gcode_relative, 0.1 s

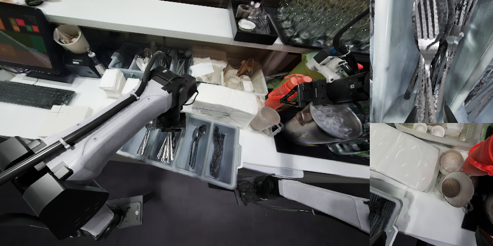R 270 -359 300, 46 -1 -89, -2 -100 1, 92. L 273 60 140, -1 2 -100, -11 -99 -1, 25. Camera 84 60 569, 45 -12 -88, -14 -99 7

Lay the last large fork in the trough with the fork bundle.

T2 G91 G1 X1.3 Y0.4 Z-1.6 A0.0 B0.0 C0.0 S24.0
